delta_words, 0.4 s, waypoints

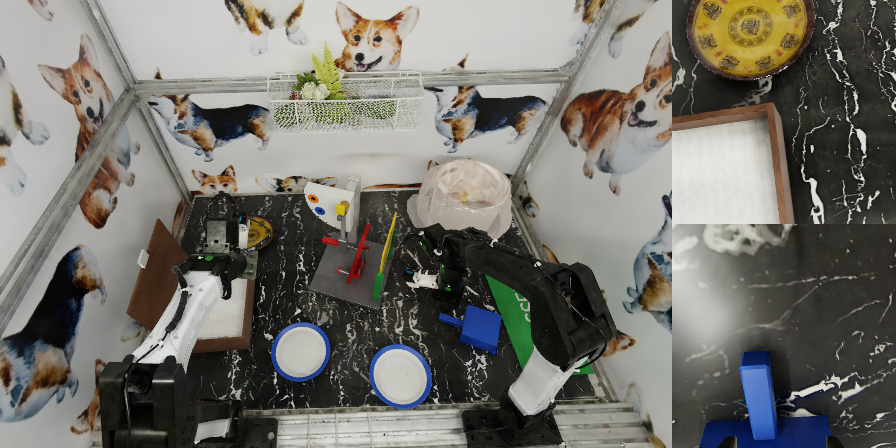R 277 824 414, 15 99 -2, 43 -4 90, 37. L -239 722 479, -3 79 62, 100 8 -6, 26. Camera 894, -1 77 63, 100 1 0

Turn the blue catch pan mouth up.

R right 5 up 2 near 14 tipnear 3 ccw 1 tipright 3 open 1 L left 51 down 25 near 11 tipnear 13 ccw 4 tipleft 3 close 1
